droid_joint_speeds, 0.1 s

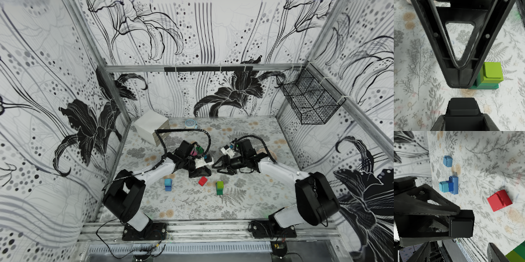R joints 24 86 49 -19 -51 42, 253 -50 145, 0 86 -52, -1 -52 -86, 59. L joints -35 92 57 -23 41 40, 248 8 126, -2 -75 -66, -100 -2 6, 31. Camera -119 54 906, 64 0 -77, -2 -100 -1

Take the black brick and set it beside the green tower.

[0.00, -0.01, 0.00, 0.00, 0.00, 0.00, 0.34, 0.00, 0.00, -0.01, 0.01, 0.00, -0.01, 1.00]
